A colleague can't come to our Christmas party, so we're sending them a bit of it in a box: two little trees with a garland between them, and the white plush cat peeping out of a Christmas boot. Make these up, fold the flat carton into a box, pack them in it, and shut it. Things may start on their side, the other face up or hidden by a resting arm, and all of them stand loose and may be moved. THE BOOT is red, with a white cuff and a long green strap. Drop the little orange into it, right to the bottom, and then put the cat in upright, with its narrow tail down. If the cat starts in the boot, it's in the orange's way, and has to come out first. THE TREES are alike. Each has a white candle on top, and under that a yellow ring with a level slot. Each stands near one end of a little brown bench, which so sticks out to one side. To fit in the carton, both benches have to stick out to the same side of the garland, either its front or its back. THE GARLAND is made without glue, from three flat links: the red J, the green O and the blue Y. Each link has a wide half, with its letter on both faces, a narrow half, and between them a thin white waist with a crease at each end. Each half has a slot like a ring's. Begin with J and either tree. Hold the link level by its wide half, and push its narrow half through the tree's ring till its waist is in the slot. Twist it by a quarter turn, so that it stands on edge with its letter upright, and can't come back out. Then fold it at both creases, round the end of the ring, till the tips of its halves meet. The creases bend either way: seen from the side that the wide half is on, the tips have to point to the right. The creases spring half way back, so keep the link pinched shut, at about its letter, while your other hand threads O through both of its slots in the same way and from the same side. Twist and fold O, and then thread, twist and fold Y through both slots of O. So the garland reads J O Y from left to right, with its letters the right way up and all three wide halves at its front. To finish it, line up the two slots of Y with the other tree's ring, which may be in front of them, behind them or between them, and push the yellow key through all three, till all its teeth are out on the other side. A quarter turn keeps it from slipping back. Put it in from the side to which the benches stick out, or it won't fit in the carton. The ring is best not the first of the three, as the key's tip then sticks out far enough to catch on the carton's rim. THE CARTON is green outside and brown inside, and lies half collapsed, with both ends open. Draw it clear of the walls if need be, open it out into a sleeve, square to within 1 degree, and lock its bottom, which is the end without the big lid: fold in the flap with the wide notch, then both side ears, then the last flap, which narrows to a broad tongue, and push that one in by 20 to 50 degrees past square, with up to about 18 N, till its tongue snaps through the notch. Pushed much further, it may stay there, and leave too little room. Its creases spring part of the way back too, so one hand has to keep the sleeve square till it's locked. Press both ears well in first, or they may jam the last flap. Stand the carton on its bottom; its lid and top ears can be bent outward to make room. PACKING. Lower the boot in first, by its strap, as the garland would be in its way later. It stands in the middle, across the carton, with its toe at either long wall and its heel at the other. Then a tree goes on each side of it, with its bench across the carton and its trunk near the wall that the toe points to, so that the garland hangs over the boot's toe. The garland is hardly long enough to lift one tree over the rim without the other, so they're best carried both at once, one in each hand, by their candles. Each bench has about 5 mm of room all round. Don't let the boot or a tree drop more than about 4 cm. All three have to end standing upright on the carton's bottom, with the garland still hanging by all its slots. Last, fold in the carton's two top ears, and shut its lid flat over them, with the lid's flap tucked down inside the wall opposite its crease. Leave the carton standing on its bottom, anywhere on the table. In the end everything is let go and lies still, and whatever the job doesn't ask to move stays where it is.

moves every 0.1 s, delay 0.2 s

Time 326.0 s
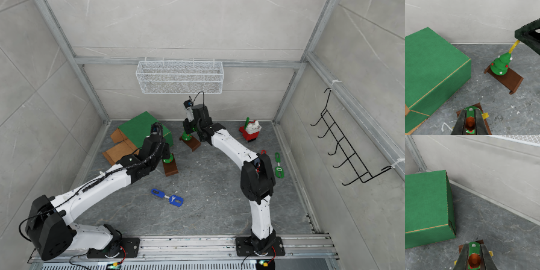C550 R486663403451549572583502555011 L461665369503550587600497498011

R495509504 L498501500
R495508504 L499502500
R495508504 L499502500
R497504502
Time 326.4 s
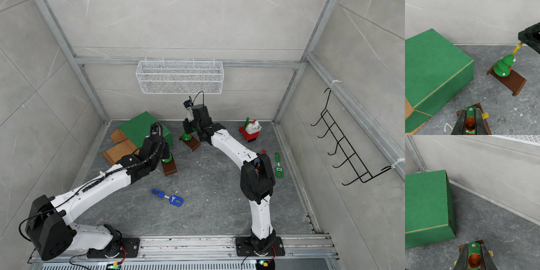C550 R486664404451549572583502555011 L460664369502549587600498499011

R498501502
R499499502
R499499502
R499499502
